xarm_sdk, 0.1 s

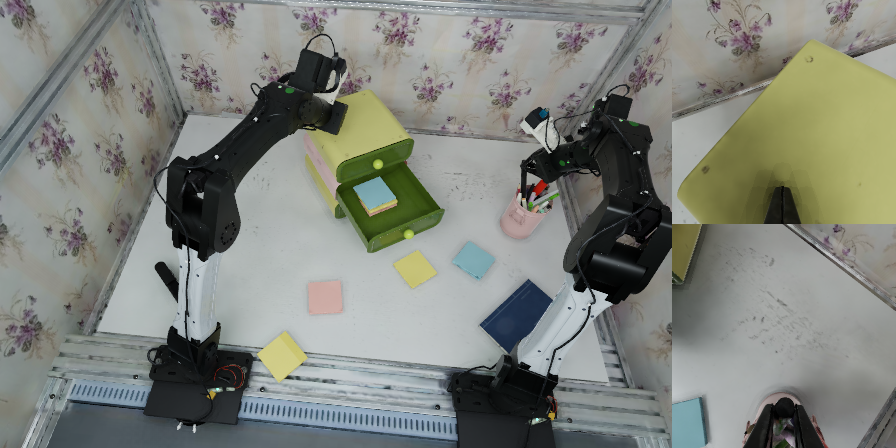R 469 -366 190, 50 35 -80, 64 -77 6, 13. L 526 88 240, 68 -27 -68, -37 -93 -1, 0. Camera -196 28 875, 56 3 -83, 9 -100 2
right.set_servo_cartesian([469.0, -366.1, 190.3, 175.4, -37.0, 42.6])
right.set_gripper_position(112)
left.set_servo_cartesian([526.1, 87.7, 239.8, -179.2, -47.0, -22.5])
left.set_gripper_position(0)

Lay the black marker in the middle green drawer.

right.set_servo_cartesian([467.9, -364.0, 189.2, 177.5, -37.2, 40.9])
right.set_gripper_position(79)
left.set_servo_cartesian([521.0, 88.9, 226.3, -179.8, -44.3, -22.6])
left.set_gripper_position(5)
